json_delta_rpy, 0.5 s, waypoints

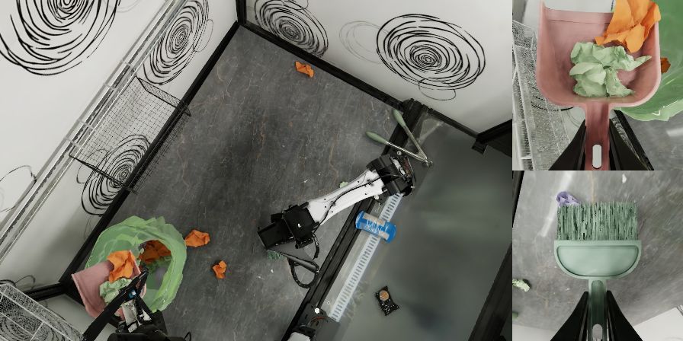R 229 33 130, 8 -2 -100, 80 60 5, 22. L 443 436 356, 62 20 -76, -45 -70 -56, 25. Camera 282 127 1224, 10 -17 -98, -86 -51 0

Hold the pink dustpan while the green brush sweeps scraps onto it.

{"right": {"position": {"x": 48.3, "y": -64.5, "z": -1.1}, "rotation": {"roll": 0.3, "pitch": 0.8, "yaw": 1.8}, "grip": 0.00}, "left": {"position": {"x": 13.4, "y": 0.1, "z": 59.3}, "rotation": {"roll": 23.5, "pitch": -6.2, "yaw": 0.9}, "grip": 0.00}}
